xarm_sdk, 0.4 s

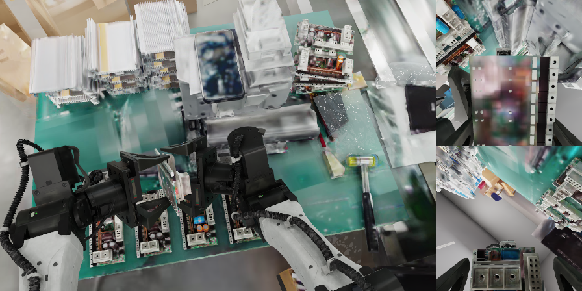R 304 40 155, 36 87 -33, -77 8 -63, 93. L 277 46 201, 33 -84 -43, 76 -4 65, 77. Camera 62 -15 802, 40 -7 -91, -16 -99 0
right.set_servo_cartesian([304.3, 40.4, 155.5, -117.2, 44.7, -42.2])
right.set_gripper_position(841)
left.set_servo_cartesian([276.7, 46.2, 201.0, 123.6, 38.5, 43.9])
left.set_gripper_position(699)

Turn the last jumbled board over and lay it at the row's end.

right.set_servo_cartesian([306.3, 40.1, 158.8, -116.4, 43.9, -42.2])
right.set_gripper_position(423)
left.set_servo_cartesian([276.3, 46.1, 200.8, 123.7, 38.6, 43.9])
left.set_gripper_position(510)
